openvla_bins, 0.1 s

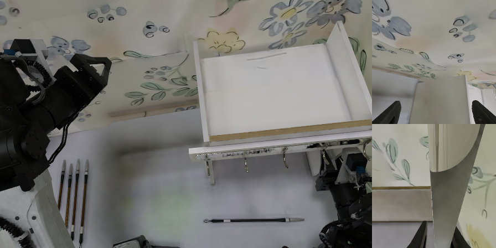R 365 72 710, -4 -83 55, 99 -9 -7, 27. L -177 -90 535, 33 -56 76, 66 -44 -61, 88. Camera 881, -13 -40 -91

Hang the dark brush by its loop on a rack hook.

129 131 132 123 127 130 140 128 128 128 128 128 128 241
